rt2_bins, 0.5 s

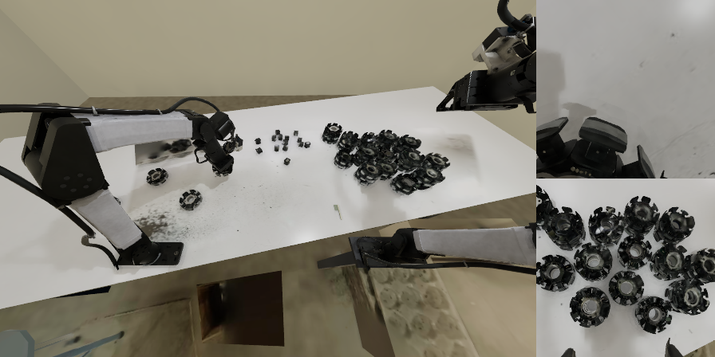R 287 -453 356, 56 -21 -80, -17 -98 13, 48. L 312 180 71, 10 -10 -99, -64 -77 2, 33. Camera -61 1 573, 54 1 -84, 0 -100 -1

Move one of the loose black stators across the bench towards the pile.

0 128 128 128 128 128 128 123 105 76 128 128 127 112 255
